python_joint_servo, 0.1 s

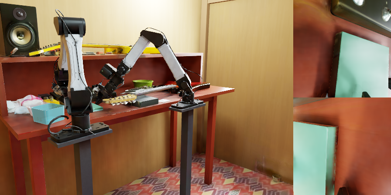R joints 33 121 69 -2 -26 45, 368 20 12, 21 65 -73, 2 -75 -67, 0. L joints -16 101 41 11 19 -36, 369 150 26, 51 -48 -72, 5 -81 58, 41. Camera -748 692 312, 71 -67 -21, -68 -73 0
right.servo_j([0.583, 2.113, 1.204, -0.030, -0.446, 0.787])
right.gripper.move(0.000)
left.servo_j([-0.274, 1.770, 0.719, 0.188, 0.333, -0.627])
left.gripper.move(0.041)

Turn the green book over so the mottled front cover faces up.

right.servo_j([0.597, 2.129, 1.207, -0.015, -0.441, 0.799])
left.servo_j([-0.299, 1.789, 0.711, 0.221, 0.326, -0.639])
